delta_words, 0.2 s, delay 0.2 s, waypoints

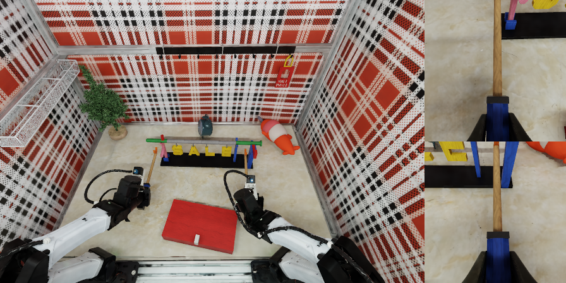R 149 806 396, 5 59 80, 100 -2 -5, 24. L -284 805 411, 6 72 70, 100 0 -8, 24. Camera 882, 0 76 65, 100 0 0

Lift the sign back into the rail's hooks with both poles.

R left 8 up 10 away 19 tipaway 1 tipleft 1 close 24 L right 6 up 9 away 21 tipaway 2 cw 1 tipright 1 close 24
